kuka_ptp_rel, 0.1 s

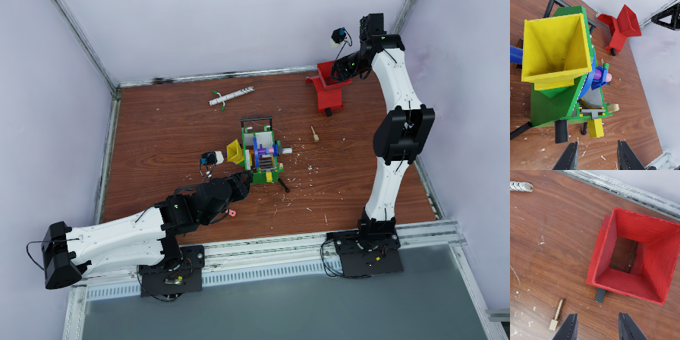R joints -2 118 121 -62 -15 -22, 507 -281 218, 50 24 -83, 40 -92 -2, 30. L joints -71 49 33 -13 -29 -65, 170 59 196, 71 -56 -43, -15 -71 68, 29. Camera -199 45 936, 46 -2 -89, -9 -100 -2

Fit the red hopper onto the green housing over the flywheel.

R: PTP_REL {A1 -0.16, A2 0.23, A3 0.50, A4 -0.35, A5 0.52, A6 0.42}
R: GRIP(30.1)
L: GRIP(28.7)
